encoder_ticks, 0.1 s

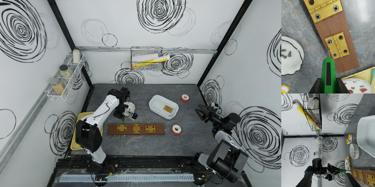R joints -40 70 29 43 -83 92, 298 -327 250, 71 71 0, -1 1 -100, 49. L joints -23 97 89 -83 1 89, 275 186 166, 0 -2 -100, -93 36 0, 21. Camera -122 74 900, 64 -2 -77, 0 -100 2
1596,2846,2379,2541,1099,3093,49,1788,3150,3065,1106,2060,3061,21

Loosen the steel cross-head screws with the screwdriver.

1596,2842,2380,2531,1099,3091,49,1785,3121,3019,1112,2049,3057,0
